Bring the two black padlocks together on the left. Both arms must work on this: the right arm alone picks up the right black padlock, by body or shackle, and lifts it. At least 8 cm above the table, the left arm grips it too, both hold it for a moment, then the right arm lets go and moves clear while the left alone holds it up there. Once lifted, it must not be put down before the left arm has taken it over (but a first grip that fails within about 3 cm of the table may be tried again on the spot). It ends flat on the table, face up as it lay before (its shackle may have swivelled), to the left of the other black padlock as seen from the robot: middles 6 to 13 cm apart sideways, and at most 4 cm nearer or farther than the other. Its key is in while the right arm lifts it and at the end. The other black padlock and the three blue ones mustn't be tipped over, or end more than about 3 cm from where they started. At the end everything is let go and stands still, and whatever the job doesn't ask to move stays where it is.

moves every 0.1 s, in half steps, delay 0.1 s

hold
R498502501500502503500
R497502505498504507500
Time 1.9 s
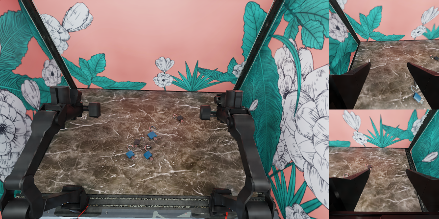C550 R563649379500564576600499500086 L412647381504562578600500494086

R494506508496508511500
R494506511498510515500
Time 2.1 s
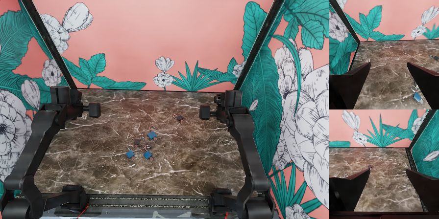C550 R562650380500565576600503498086 L412647381504562578600500494086

R493508514497512518500
R490510516497514521500
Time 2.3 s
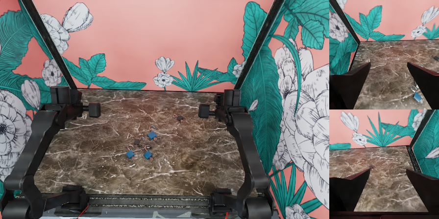C550 R562651381499566575599509494086 L412647381504562578600500494086

R489512518494516524500
R489514521494518527500
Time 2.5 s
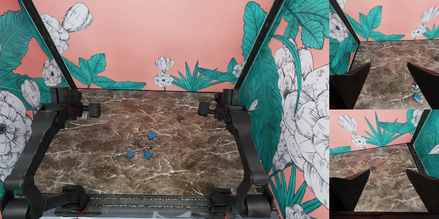C550 R561653383498567574598516488086 L412647381504562578600500494086

R487514522494522529500
R484518522492524531500
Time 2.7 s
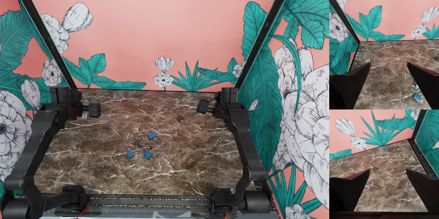C550 R560655385497569572595526480086 L412647381504562578600500494086

R484522524491526532500
R484522524489526533500
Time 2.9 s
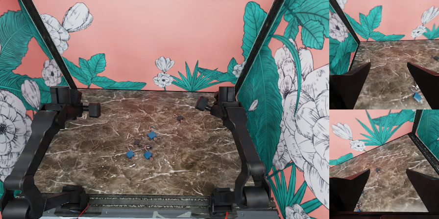C550 R558657387496571570589535471086 L412647381504562578600500494086

R483524526489528533500
R481526527489530536500
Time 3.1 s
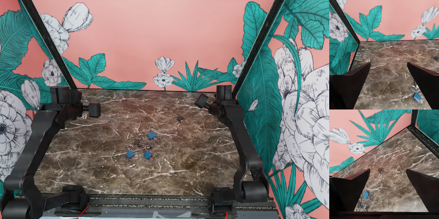C550 R556659390494573568581543461086 L412647381504562578600500494086

R478530527488532537500
R478530527488534537500
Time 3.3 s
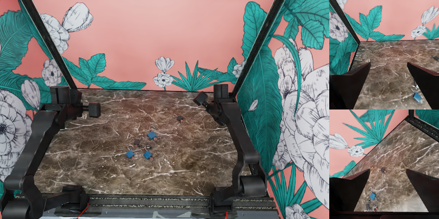C550 R554663393492575566570551450086 L412647381504562578600500494086

R476532527486536536500
R478534527485536537500
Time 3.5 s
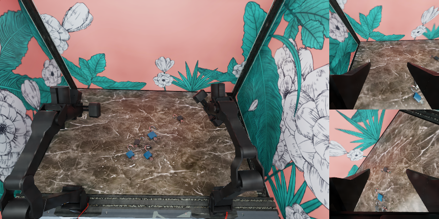C550 R552666395491577563556556439086 L412647381504562578600500494086

R476536527485538537500
R477536525483538536500
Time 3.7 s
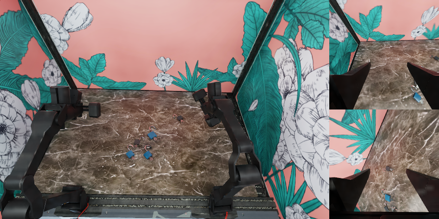C550 R550670398489579560540559430086 L412647381504562578600500494086

R474538525483540536500
R474538525483540536500
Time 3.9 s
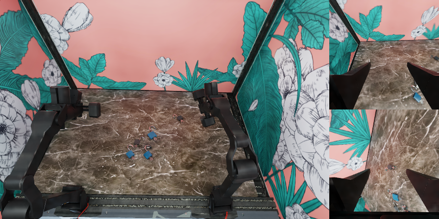C550 R548674400488581557523558422086 L412647381504562578600500494086

R474540522484540533500
R473540521482540531500
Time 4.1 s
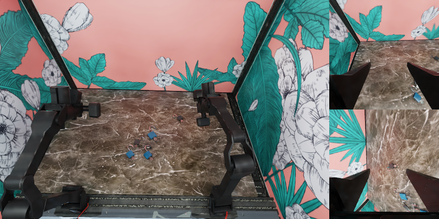C550 R545678402486583554504555416086 L412647381504562578600500494086

R475540520482542531500
R476540518484542530500
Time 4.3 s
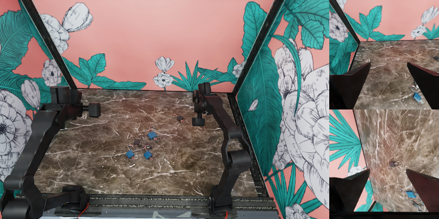C550 R542682404485585551487549414086 L412647381504562578600500494086

R476540518482540529500
R475542517483538526500
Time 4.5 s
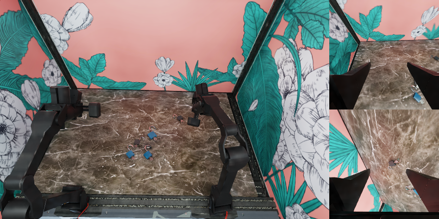C550 R540687406484586548470542414086 L412647381504562578600500494086

R476540515483538526500
R478538514483538523500
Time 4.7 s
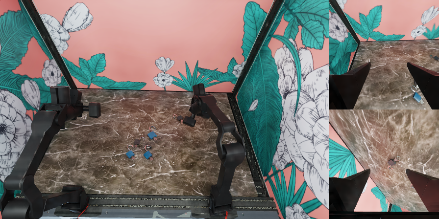C550 R538691407483588544455533417086 L412647381504562578600500494086

R479538513484538522500
R482538510485536519500
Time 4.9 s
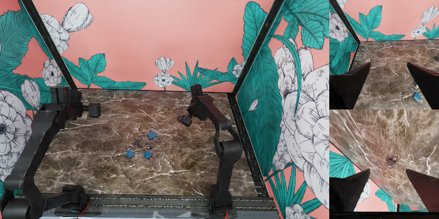C550 R536695408483589542442525422086 L412647381504562578600500494086

R481536509486534517500
R483532507488530516500
